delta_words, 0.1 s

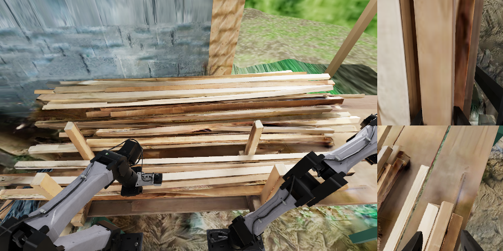R 639 561 362, 52 82 23, 41 -1 -91, 45. L -193 701 289, 18 98 7, 6 6 -100, 30. Camera 807, 0 75 66, 100 0 0

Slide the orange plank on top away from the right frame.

R tipaway 0 close 1 L left 20 down 5 near 9 tipnear 3 cw 1 tipleft 1 close 11
